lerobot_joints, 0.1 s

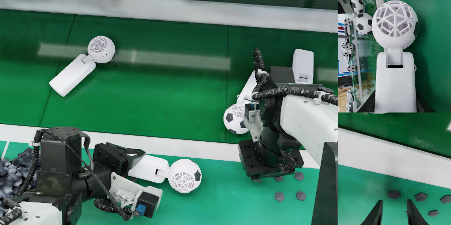R joints 4 98 57 -51 0 -11, 272 -156 25, -3 0 -100, 26 -97 0, 34. L joints 2 67 13 9 36 104, 258 85 47, 58 -57 -58, -60 18 -78, 44. Camera -20 -5 709, 52 5 -85, 10 -100 0
{"right_j1.pos": 4.4, "right_j2.pos": 97.6, "right_j3.pos": 57.1, "right_j4.pos": -51.3, "right_j5.pos": 0.1, "right_j6.pos": -11.1, "right_grip.pos": 36, "left_j1.pos": 1.9, "left_j2.pos": 67.0, "left_j3.pos": 12.7, "left_j4.pos": 8.6, "left_j5.pos": 35.9, "left_j6.pos": 104.1, "left_grip.pos": 47}

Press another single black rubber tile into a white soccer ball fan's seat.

{"right_j1.pos": 4.3, "right_j2.pos": 98.3, "right_j3.pos": 55.3, "right_j4.pos": -48.1, "right_j5.pos": -0.4, "right_j6.pos": -10.8, "right_grip.pos": 36, "left_j1.pos": 1.9, "left_j2.pos": 67.0, "left_j3.pos": 12.7, "left_j4.pos": 8.6, "left_j5.pos": 35.9, "left_j6.pos": 104.1, "left_grip.pos": 0}
